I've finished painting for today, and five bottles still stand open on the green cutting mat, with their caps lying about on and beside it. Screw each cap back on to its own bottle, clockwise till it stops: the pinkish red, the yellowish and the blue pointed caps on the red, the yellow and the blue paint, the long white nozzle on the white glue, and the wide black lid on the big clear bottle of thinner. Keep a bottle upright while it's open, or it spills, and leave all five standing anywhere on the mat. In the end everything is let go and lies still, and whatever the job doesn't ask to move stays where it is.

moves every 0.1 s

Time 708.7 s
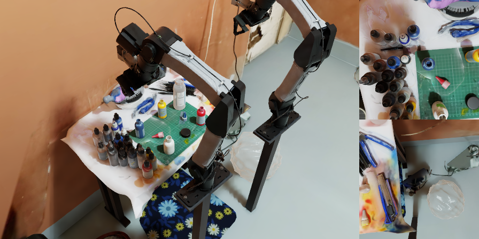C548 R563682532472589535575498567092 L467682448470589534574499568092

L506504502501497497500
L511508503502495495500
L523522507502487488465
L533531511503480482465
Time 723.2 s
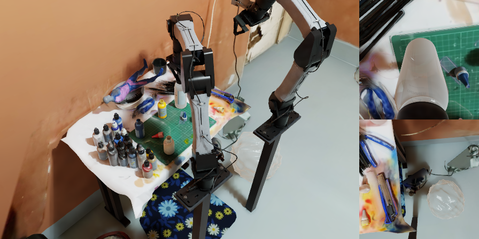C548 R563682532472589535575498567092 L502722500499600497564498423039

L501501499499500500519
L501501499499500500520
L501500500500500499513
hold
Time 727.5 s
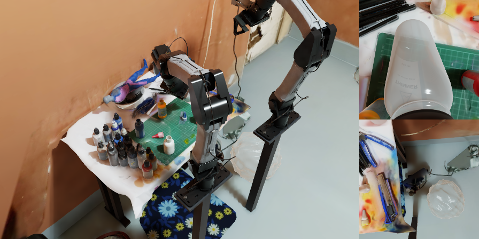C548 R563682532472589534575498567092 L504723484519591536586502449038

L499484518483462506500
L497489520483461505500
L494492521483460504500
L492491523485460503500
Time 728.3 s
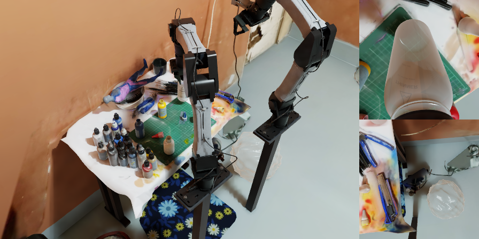C548 R563682532472589534575498567092 L508720496509600503599491512038

L483496519493469501500
L486497515496476501500
L490501504496485502500
L492504498497492502500
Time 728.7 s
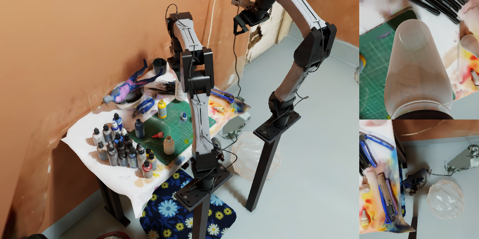C548 R563682532472589534575498567092 L507720500511599496593492537038

L492504497498495502500
L492502497499497502500
L492502497498497502500
L492502497499498502500
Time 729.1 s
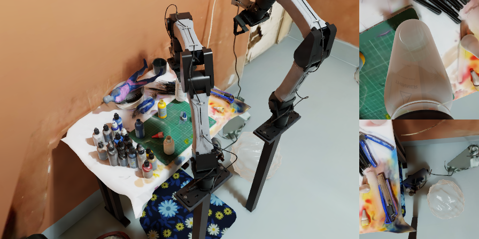C548 R563682532472589534575498567092 L507720500511599495592492538038

L492502498499498502500
L492502498499498502500
L492502498499498502500
L491502499499498503500
L491502499499498503500
L491502499499498503500
L491501498500498503500
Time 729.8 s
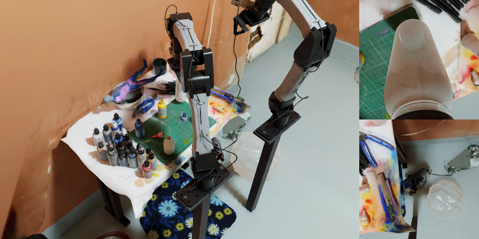C548 R563682532472589534575498567092 L507721500511599495592492539038

L491501499500498503500
L492501498499498502500
L492501497499498502500
L492501498500498503500
L492501498500498503500
L492501497499498502500
L492501497499498502500
L492501497
L492501498
L492501498
L492501498
L492501498
L492501498
L492501498
L489502496
L486504495498499502500
L482507492497499501500
L481510491496500500500
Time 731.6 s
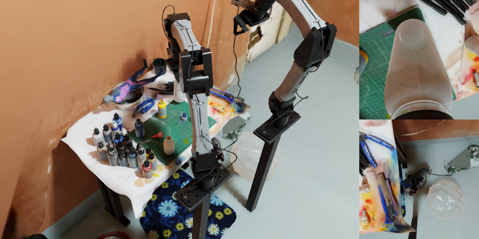C548 R563682532472589534575498567092 L504721500511599495591492541038

L483512492495500500500
L486514492495501499500
L490512493497501500500
L493509494
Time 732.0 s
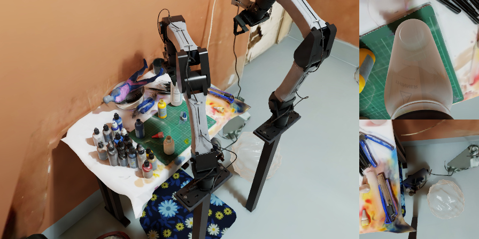C548 R563682532472589534575498567092 L502724498513599491591492541038

L495507495
L495505497
L496506497
L497507497
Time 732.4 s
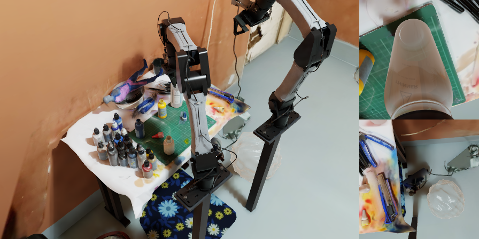C548 R563682532472589534575498567092 L501726498513599490591492541038

L497504496
L497504496
L497504496
L497503496
L497503496
L497503496
L497503496
L497503496
